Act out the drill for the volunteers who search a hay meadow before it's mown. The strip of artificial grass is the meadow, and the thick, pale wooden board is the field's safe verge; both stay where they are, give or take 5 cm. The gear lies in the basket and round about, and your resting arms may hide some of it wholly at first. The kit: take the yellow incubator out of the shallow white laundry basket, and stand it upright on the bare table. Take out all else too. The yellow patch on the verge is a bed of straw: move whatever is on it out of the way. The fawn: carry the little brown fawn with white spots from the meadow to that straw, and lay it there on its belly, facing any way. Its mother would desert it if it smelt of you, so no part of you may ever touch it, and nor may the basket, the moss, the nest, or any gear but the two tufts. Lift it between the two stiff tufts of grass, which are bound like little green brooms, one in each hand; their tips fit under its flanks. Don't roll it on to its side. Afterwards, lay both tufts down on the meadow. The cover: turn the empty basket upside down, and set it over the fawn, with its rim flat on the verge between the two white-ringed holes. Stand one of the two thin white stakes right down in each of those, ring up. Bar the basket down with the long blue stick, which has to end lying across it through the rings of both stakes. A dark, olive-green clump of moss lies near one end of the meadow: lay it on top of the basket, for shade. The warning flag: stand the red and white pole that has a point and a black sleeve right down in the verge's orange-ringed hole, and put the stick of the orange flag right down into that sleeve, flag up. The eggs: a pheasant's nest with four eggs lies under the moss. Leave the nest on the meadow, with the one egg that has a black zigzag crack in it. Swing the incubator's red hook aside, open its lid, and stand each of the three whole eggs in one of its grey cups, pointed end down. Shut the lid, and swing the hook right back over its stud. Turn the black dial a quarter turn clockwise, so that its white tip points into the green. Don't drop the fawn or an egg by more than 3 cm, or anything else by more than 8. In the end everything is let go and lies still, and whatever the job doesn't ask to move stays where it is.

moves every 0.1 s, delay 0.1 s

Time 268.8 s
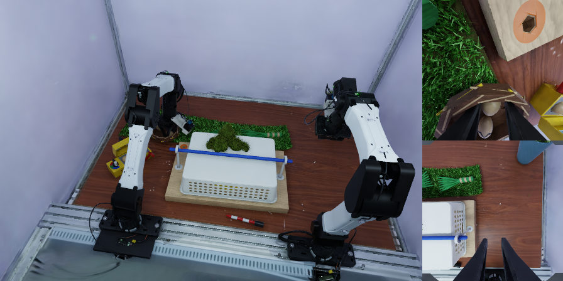C545 R604669421505590543599501486026 L465718471492598482452480414040

L499497505505500500500
L499496505504500500500
L499496505504500500500
L499496505504500500500
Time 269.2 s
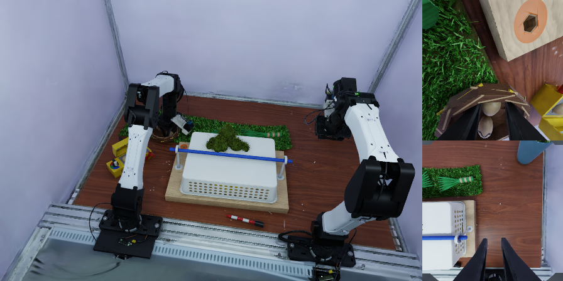C545 R604669421505590543599501486026 L465718472492598483452481414040

L499496505504500500500
L499496505504500500500
L499496505
L499496504
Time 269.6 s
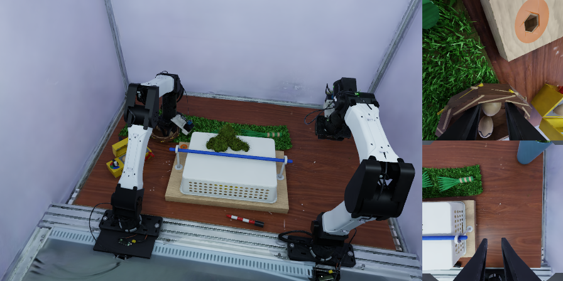C545 R604669421505590543599501486026 L465718472492598484452483414040

L500496504
L500496503
L499496502
L499496500
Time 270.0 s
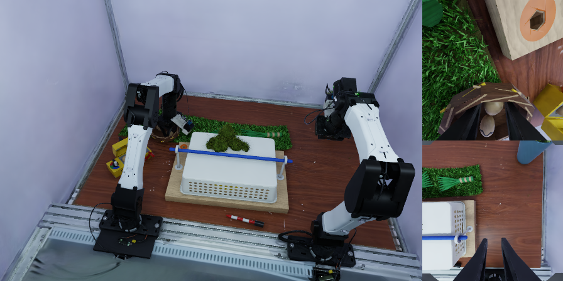C545 R604669421505590543599501486026 L465718473492599486452485414040

L499496499
L499497498
L499498498
L499499498
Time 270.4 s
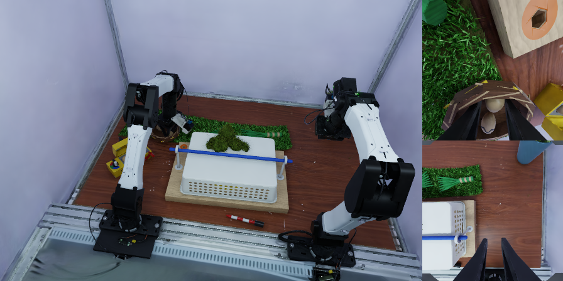C545 R604669421505590543599501486026 L465717473492599488452486414040

L500500498
L500500498
L500500498
hold
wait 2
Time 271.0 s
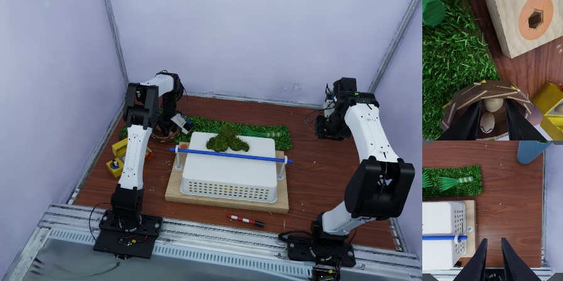C545 R604669421505590543599501486026 L465717473492599487452485414040

hold
hold
hold
L500500501500500500481
L500500501500500500481
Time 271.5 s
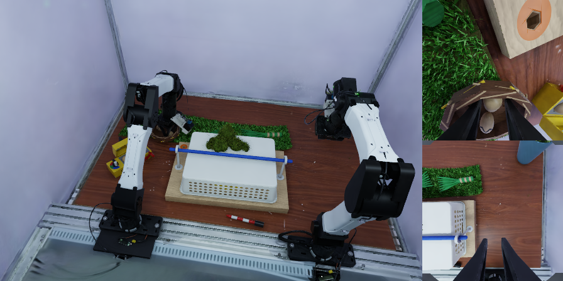C545 R604669421505590543599501486026 L465717473492599486452484414032

L500500501500500500489
L500501500500500500494
L500501500499500500494
L500501500499500500494
L500491500499500500505
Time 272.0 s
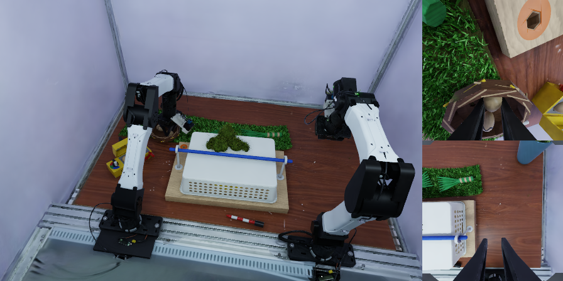C545 R604669421505590543599501486026 L465716473492599487452485414027

L500484499
L499473497499499500500
L497466495499497501500
L489464491502489504500
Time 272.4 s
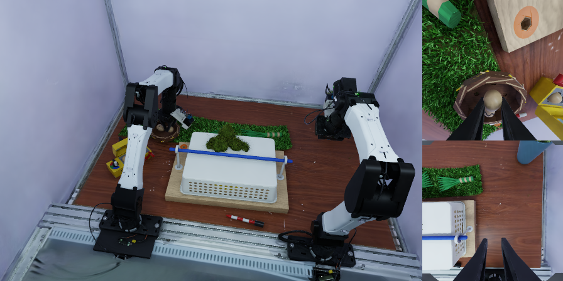C545 R604669421505590543599501486026 L465709474492599488452486414027

L483463488505482507500
L475462486510473510500
L469461487513468511500
L468465489516464511500
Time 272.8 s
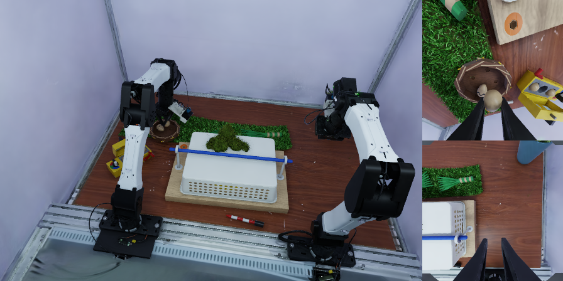C545 R604669421505590543599501486026 L460698471487599493469489406027

L468469492518463510500
L473477493520462509500
L476481495522462508500
L479484496524462507500
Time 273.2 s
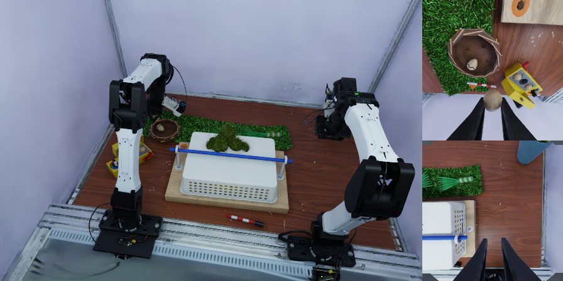C545 R604669421505590543599501486026 L451689465478598502502502400027

L481485498526463506500
L482487499527463505500
L483487500529463504500
L485489500530463503500
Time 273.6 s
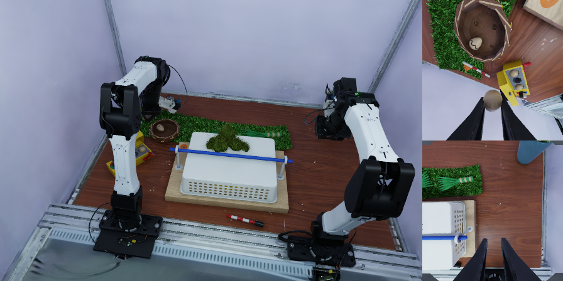C545 R604669421505590543599501486026 L446685461469594512533522408027

L486491500531464502500
L488493500532464501500
L490493501534465500500
L491493501535466499500
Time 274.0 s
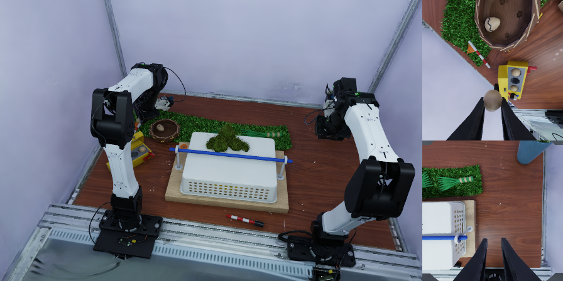C545 R604669421505590543599501486026 L442684455461589522558542430027

L490491501536466498500
L490490502537467497500
L490490502538468496500
L490490501539469495500
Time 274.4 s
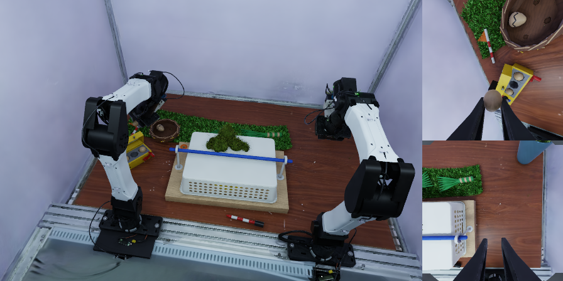C545 R604669421505590543599501486026 L439684451454583532574556462027

L490490501540469494500
L490490501541470493500
L491491501541471492500
L493494500542472491500
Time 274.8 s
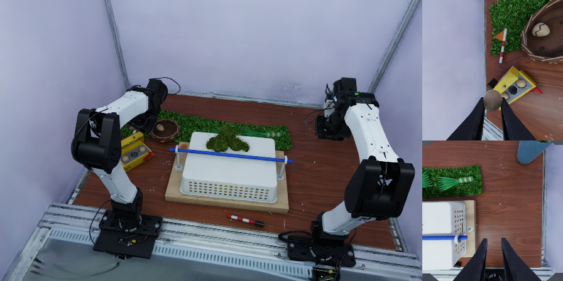C545 R604669421505590543599501486026 L437684447448574543581558499027

L495495499542473490500
L496496498543474489500
L496495498544474488500
L497498497545475487500
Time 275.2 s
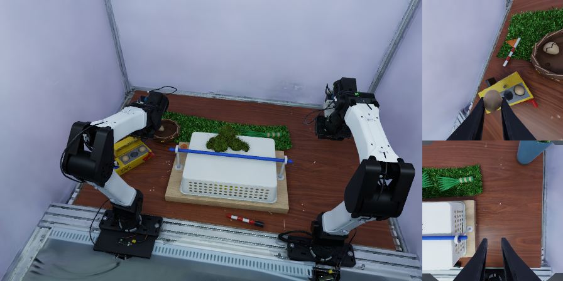C545 R604669421505590543599501486026 L436686442443563552582546533027

L499501496545476486500
L503506494545477485500
L505509492546478484500
L507511491547479483500
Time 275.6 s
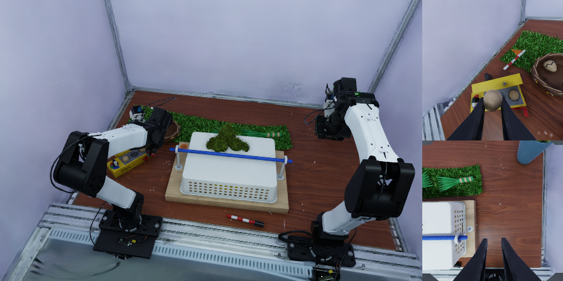C545 R604669421505590543599501486026 L438692438440552561578522559027

L506512489548480482500
L503510494543483483500
L499510499536485486500
L495509506527489490500
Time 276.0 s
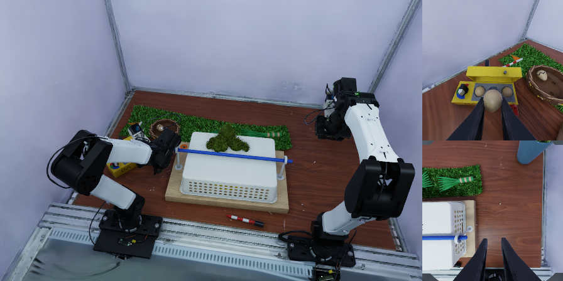C545 R604669421505590543599501486026 L440700433437540567571493570027

L494508510521492493500
L494507511516495495500
L494505511513496496500
L496500508511497497500
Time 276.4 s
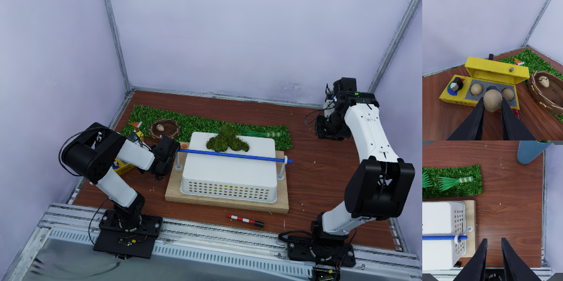C545 R604669421505590543599501486026 L438706435436535568567482572027

L498496506509498498500
L499495504507498498500
L498496502505498499500
L497497500504498500500
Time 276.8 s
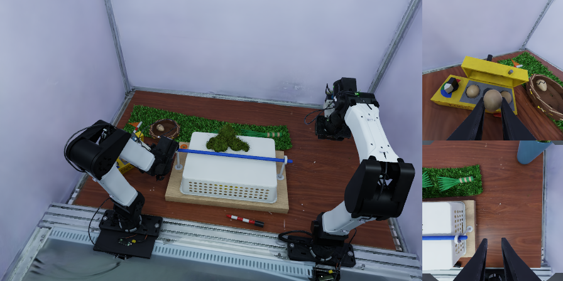C545 R604669421505590543599501486026 L439706437436534569566478572027

L497497500504498500500
L497498500504498500500
L497499499503498501500
L498499499
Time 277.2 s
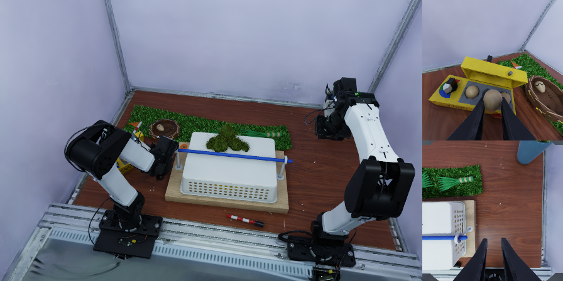C545 R604669421505590543599501486026 L438705437436532570565476572027

L498498499
hold
hold
hold
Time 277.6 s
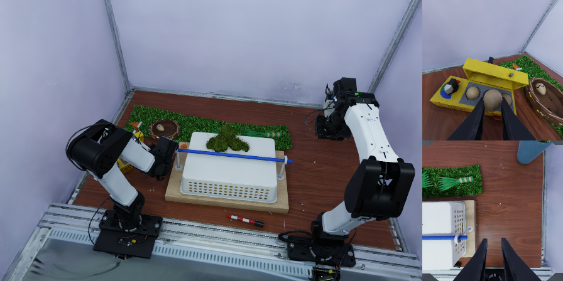C545 R604669421505590543599501486026 L438705437435531569565475572027

hold
hold
L498502502
L495504505
L493506507
